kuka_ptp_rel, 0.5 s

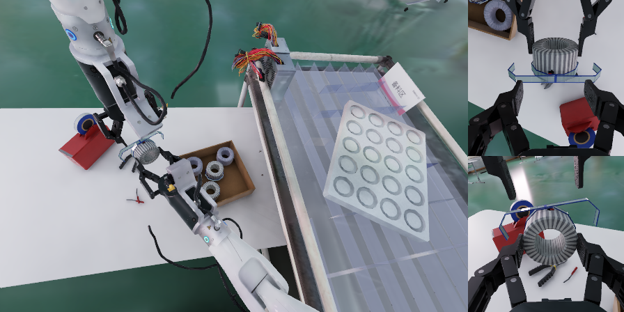R joints 22 -84 -37 68 177 24 100, 425 125 196, 78 61 -13, 59 -79 -16, 62. L joints -126 78 103 -47 79 85 15, 454 142 249, 0 0 -100, -62 79 0, 72. Camera 147 -4 717, 46 -18 -87, -9 -98 15

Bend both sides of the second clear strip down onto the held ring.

R: PTP_REL {A1 0.09, A2 -0.03, A3 0.00, A4 -0.21, A5 -0.02, A6 0.25, A7 -0.01}
R: GRIP(45.0)
L: PTP_REL {A1 4.95, A2 -0.80, A3 1.12, A4 -2.47, A5 2.61, A6 -5.18, A7 -1.74}
L: GRIP(72.9)
